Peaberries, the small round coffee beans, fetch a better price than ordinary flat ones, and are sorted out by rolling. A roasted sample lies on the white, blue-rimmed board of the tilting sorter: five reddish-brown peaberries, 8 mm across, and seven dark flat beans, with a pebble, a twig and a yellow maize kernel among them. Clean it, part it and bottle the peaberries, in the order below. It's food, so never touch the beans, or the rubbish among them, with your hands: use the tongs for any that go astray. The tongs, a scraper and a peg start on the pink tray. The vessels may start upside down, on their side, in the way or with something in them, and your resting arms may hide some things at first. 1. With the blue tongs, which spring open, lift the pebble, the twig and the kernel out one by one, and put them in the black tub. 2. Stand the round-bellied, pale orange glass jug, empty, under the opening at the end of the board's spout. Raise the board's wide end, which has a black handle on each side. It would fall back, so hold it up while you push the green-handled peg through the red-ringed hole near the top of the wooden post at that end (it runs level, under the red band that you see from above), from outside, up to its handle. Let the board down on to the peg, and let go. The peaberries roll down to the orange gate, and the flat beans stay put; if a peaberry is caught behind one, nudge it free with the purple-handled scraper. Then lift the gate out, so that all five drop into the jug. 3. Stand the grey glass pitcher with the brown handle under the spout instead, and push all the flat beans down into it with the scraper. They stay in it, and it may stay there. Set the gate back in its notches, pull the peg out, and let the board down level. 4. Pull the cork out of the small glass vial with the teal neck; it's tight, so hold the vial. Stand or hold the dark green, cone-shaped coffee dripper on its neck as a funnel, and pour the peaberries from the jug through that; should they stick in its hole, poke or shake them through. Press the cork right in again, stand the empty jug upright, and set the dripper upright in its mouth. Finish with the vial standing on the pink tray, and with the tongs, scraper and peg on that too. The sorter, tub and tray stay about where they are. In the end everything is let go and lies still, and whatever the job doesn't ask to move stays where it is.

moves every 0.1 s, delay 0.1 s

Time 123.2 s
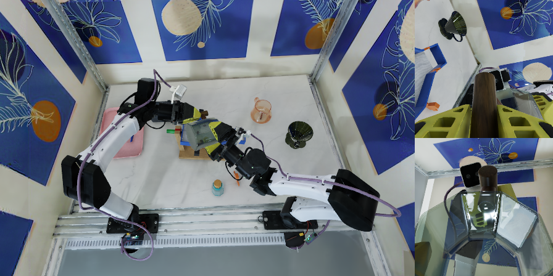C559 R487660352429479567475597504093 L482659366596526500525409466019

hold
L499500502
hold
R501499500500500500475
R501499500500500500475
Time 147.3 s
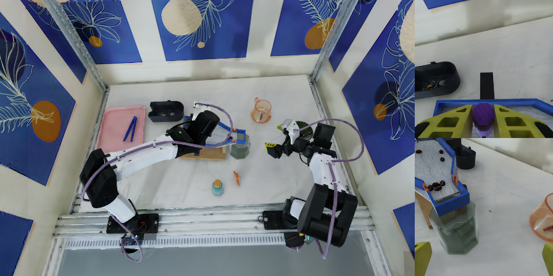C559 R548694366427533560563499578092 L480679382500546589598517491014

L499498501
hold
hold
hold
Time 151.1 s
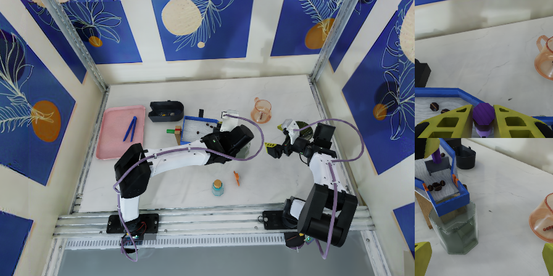C559 R548694366427533560563499578093 L505686376501542591599514492014

L509517491497499504490
L509517491497499504490
L506517493497499504490
L504517494497499504490
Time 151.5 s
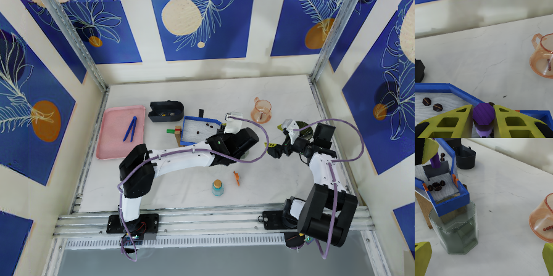C559 R548694366427533560563499578093 L508686374501542591599514493014

L501517496497499504490
L501517496497499504490
L501508496497499505490
L500498496497499505490
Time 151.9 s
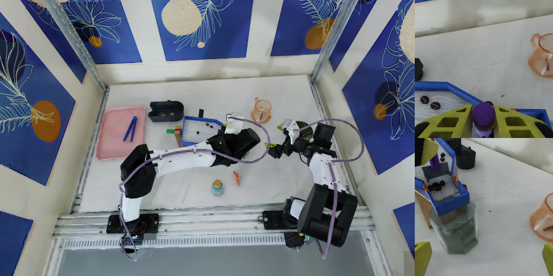C559 R548694366427533560563499578093 L509686374500542591599513493014

L497487496498500504490
L492479496498500504490
L472483498498500504490
L452485499499500503490
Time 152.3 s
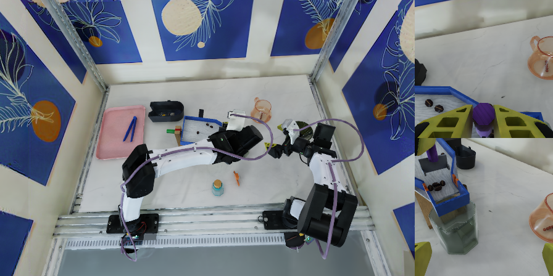C559 R548694366427533560563499578093 L509682374500543590599515493014

L436486500499500503490
L433484504
L440484506
L445489503499504498490
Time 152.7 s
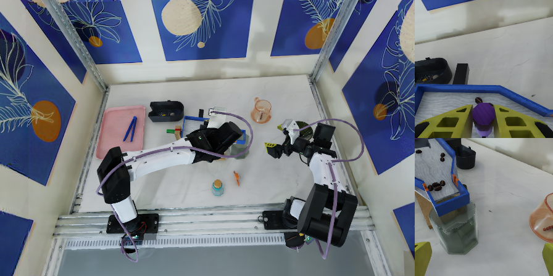C559 R548694366427533560563499578093 L489677374495543590598518497014

L461498501499505499490
L475504501499505499490
L493507500499505499490
L501508499498505499490
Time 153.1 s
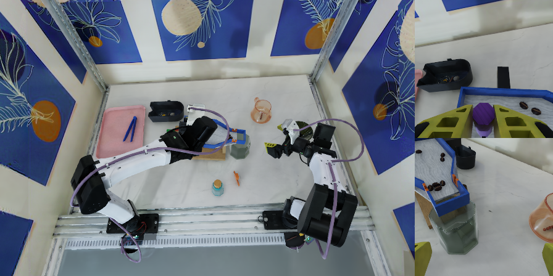C559 R548694366427533560563499578093 L474675376494543590598518498014

L503505498499505498490
L503503498499504498490
L502503498499503498490
L501502498499503498490
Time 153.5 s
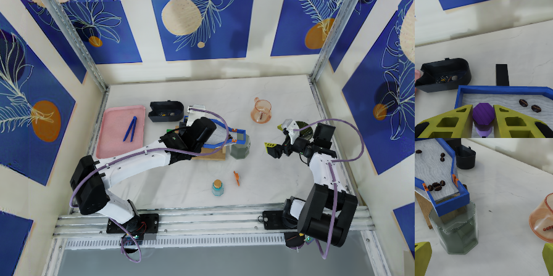C559 R548694366427533560563499578093 L474676376496544590598518496014

L501502498
L500501498
hold
hold
